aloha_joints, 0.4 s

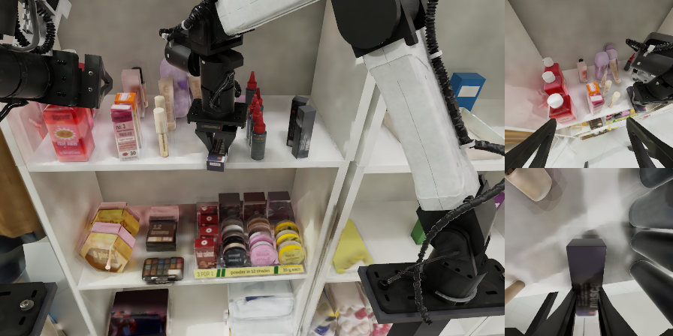R joints 44 127 99 -58 4 56, 320 -14 26, 8 -2 -100, -20 -98 0, 27. L joints -33 41 28 -15 -16 -8, 262 198 191, 87 -22 -44, -25 -97 0, 94. Camera -257 2 420, 79 -12 -61, -10 -99 5
[-0.570, 0.713, 0.489, -0.258, -0.281, -0.139, 1.00, 0.775, 2.224, 1.720, -1.020, 0.070, 0.976, 0.28]

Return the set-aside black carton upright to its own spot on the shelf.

[-0.570, 0.713, 0.489, -0.258, -0.281, -0.139, 1.00, 0.786, 2.200, 1.731, -1.033, 0.076, 0.990, 0.23]
